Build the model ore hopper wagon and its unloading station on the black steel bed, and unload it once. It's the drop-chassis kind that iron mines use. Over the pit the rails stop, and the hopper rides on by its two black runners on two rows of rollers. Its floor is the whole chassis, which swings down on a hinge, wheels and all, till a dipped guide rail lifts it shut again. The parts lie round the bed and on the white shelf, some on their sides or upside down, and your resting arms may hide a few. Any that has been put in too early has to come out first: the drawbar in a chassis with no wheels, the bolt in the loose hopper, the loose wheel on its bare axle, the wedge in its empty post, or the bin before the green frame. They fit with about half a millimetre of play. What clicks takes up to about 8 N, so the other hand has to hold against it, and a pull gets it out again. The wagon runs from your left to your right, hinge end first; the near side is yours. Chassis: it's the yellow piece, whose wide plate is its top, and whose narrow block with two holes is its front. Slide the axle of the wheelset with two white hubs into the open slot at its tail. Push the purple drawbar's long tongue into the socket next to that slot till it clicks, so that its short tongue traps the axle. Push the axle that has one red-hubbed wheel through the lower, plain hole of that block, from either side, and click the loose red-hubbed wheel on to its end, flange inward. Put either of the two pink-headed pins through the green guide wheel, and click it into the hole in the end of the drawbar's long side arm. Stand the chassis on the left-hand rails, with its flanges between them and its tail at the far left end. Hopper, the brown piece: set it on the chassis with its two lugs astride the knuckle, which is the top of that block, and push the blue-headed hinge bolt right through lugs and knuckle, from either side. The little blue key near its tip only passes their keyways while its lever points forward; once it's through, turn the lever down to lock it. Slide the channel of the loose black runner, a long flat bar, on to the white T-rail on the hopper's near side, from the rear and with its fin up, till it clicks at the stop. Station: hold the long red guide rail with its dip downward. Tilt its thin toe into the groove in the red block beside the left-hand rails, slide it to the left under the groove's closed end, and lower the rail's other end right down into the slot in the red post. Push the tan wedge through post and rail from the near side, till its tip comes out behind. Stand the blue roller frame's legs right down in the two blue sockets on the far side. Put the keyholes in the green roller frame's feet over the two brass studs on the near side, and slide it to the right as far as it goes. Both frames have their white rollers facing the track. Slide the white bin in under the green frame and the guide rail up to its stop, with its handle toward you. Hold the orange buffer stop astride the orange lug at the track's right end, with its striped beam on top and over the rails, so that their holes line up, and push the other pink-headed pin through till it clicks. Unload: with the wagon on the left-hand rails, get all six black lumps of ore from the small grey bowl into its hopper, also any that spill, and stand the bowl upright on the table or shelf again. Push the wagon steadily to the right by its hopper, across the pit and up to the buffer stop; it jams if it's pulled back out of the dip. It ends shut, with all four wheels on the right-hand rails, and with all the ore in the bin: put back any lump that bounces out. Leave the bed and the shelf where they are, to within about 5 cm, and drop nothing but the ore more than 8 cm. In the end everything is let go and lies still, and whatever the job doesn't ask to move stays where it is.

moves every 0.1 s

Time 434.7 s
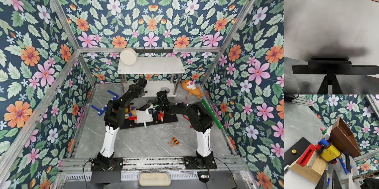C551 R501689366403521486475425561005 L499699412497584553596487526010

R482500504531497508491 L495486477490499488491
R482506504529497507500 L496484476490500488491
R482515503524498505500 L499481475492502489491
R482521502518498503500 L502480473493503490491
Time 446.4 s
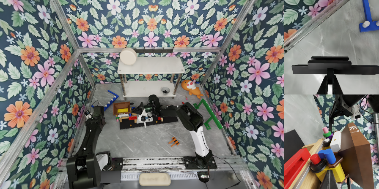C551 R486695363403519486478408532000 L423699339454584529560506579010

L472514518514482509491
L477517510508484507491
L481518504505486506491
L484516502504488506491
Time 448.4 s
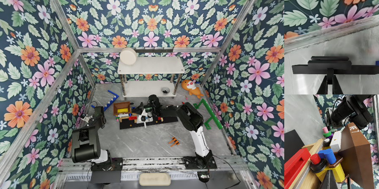C551 R486695363403519486478408532000 L408713347436574521530499595010

L492511493500493504491
L492511493500494504491
L494512493499495504491
L495513492499496504491
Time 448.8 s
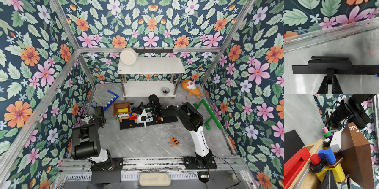C551 R486695363403519486478408532000 L407714347435574520527498596010

L495513491498496504491
L496513490498496503491
L496513490498496503491
L496512490498496503491
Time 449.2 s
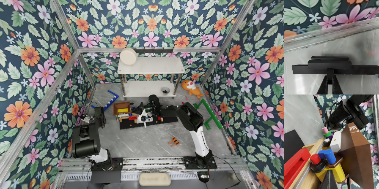C551 R486695363403519486478408532000 L407715347435573520527498596010

L496513490498496503491
L496514490498497503491
L496514490498497503491
L497515490498497503491
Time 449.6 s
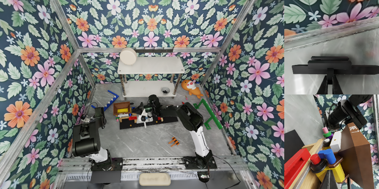C551 R486695363403519486478408532000 L407717348435573520526497596010

L497515491498497503491
L497515490498497503491
L497515489498497503491
L498513489498497503491
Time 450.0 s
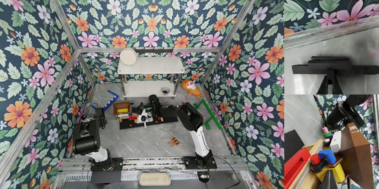C551 R486695363403519486478408532000 L407719348435573520526497596010

L497511489498497503491
L497509489498497503491
L497508489497497503491
L498509489497497503491
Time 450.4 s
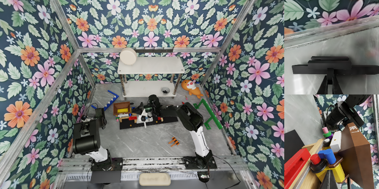C551 R486695363403519486478408532000 L407720348435573520526497596010

L498509489497497503491
L498507490497497503491
L498503494499498502491
L500501497
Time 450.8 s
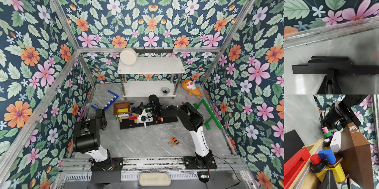C551 R486695363403519486478408532000 L406721345432572517524500597010

hold
hold
hold
hold
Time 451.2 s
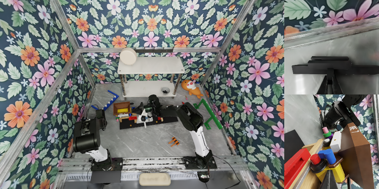C551 R486695363403519486478408532000 L406721345432571516523500597010

L500501497498500500523
L501502494497499500523
L501492496500498504518
L501482499503496508500
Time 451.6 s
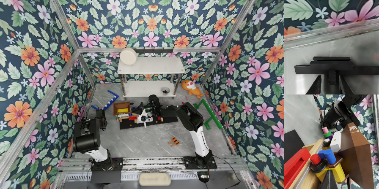C551 R486695363403519486478408532000 L406721344430570515522501598031

L502481502507497513500
L501482503509497518500
L500483504512497521500
L499482507515496523500
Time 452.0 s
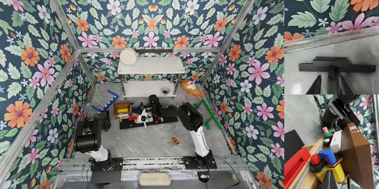C551 R486695363403519486478408532000 L408718344420557518522499598031

L500489505511498518500
L501495503507499512500
L502498501503500506500
L503501502501501503500
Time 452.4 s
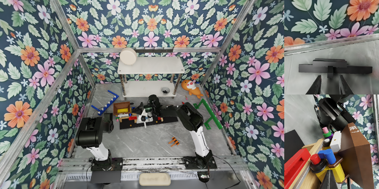C551 R486695363403519486478408532000 L409717344414546521522497598031

L504503500500502502500
L504506498498502501500
L504507498497502501500
L504506499497502501500
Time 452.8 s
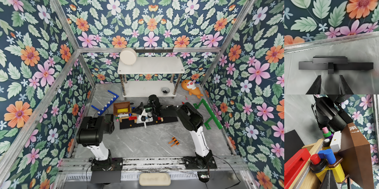C551 R486695363403519486478408532000 L410719344414546522523498597031

L503504500
L502502500
hold
hold
L497500505501501500500
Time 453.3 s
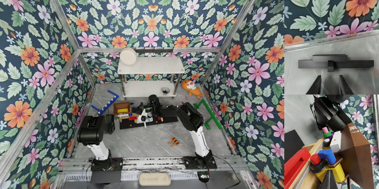C551 R486695363403519486478408532000 L410720344414545522524499597031

L494501510502502500500
L494501510
L493502509
L493502508
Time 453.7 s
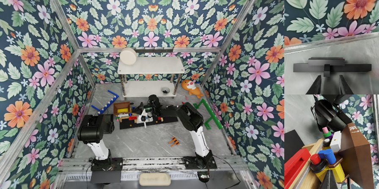C551 R486695363403519486478408532000 L408720346413544523524497597031

L495503507
L496505504499502498500
L497506502498502498500
L497508499496501497500
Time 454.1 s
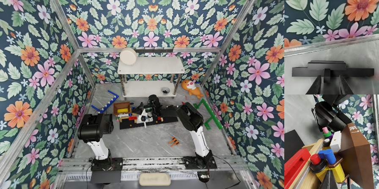C551 R486695363403519486478408532000 L407720346412543522523497597031

L496509498496501497500
L497508498496501497500
L499507500496502497500
L501506502497503497500
